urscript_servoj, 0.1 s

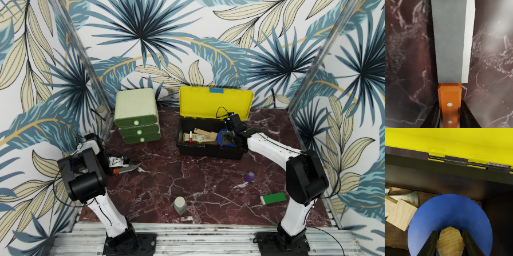R joints 26 107 78 -25 15 17, 451 -132 121, 61 2 -79, 6 -100 3, 30. L joints 28 112 72 -48 0 103, 313 466 15, 1 0 -100, -97 -24 -1, 21. Camera -102 68 904, 61 -2 -79, -1 -100 1
servoj([0.4590, 1.8618, 1.3632, -0.4389, 0.2604, 0.2985]) # right
rq_move(169) # right
servoj([0.4861, 1.9548, 1.2541, -0.8364, -0.0007, 1.7957]) # left
rq_move(195) # left

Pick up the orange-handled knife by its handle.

servoj([0.4667, 1.8570, 1.3663, -0.4829, 0.2534, 0.3025]) # right
rq_move(255) # right
servoj([0.4868, 1.9292, 1.2853, -0.8919, -0.0003, 1.7942]) # left
rq_move(255) # left
